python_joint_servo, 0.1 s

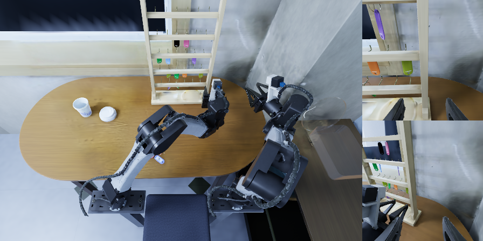R joints -34 75 37 36 -61 0, 361 -295 265, 89 46 -2, 46 -89 -2, 52. L joints -54 133 84 46 -55 -1, 450 -156 162, 100 2 -3, 2 -100 -1, 52. Camera -172 5 835, 55 -3 -83, -1 -100 2
right.servo_j([-0.586, 1.302, 0.638, 0.631, -1.067, -0.008])
right.gripper.move(0.052)
left.servo_j([-0.940, 2.322, 1.472, 0.809, -0.966, -0.020])
left.gripper.move(0.052)

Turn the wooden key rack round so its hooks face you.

right.servo_j([-0.591, 1.307, 0.634, 0.656, -1.077, 0.003])
right.gripper.move(0.051)
left.servo_j([-0.931, 2.336, 1.482, 0.836, -0.971, 0.005])
left.gripper.move(0.051)
